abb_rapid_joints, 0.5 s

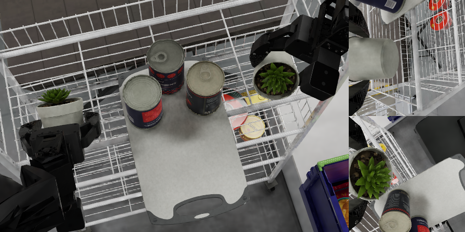R joints -43 -42 42 -70 25 -44 78, 499 -223 133, 5 34 -94, 54 78 31, 81. L joints -40 51 -61 -108 -85 -32 -55, 531 180 125, 64 -4 -77, 10 100 2, 81. Camera 153 70 1093, 31 -9 -95, -28 -96 0
T_ROB_R: MoveAbsJ [-43.1,-42.1,42.2,-69.7,25.1,-44.2,78.2], vmax, fine, tool0;
T_ROB_R: g_MoveTo 81.2;
T_ROB_L: MoveAbsJ [-40.0,51.1,-60.6,-107.9,-85.1,-31.8,-55.4], vmax, fine, tool0;
T_ROB_L: g_MoveTo 80.9;

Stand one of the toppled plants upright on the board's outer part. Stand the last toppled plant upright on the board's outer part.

T_ROB_R: MoveAbsJ [-27.7,-49.1,33.9,-88.4,11.7,-20.7,76.9], vmax, fine, tool0;
T_ROB_R: g_MoveTo 40.6;
T_ROB_L: MoveAbsJ [-27.2,60.4,-63.2,-122.4,-104.2,-13.5,-45.9], vmax, fine, tool0;
T_ROB_L: g_MoveTo 39.5;
